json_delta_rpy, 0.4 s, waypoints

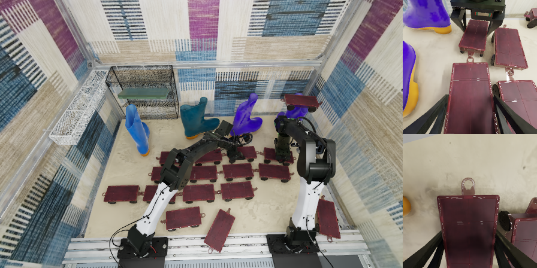R 403 -370 42, -4 -20 -98, -98 20 0, 75. L 419 -160 67, 2 -77 -64, -100 -2 0, 75. Camera -114 57 879, 63 0 -78, -2 -100 -2

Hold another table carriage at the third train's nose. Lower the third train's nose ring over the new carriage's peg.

{"right": {"position": {"x": -1.6, "y": -5.1, "z": -0.8}, "rotation": {"roll": -2.0, "pitch": 0.1, "yaw": -0.5}, "grip": 0.69}, "left": {"position": {"x": 2.2, "y": -18.6, "z": 0.7}, "rotation": {"roll": 0.1, "pitch": -0.1, "yaw": -0.4}, "grip": 0.73}}
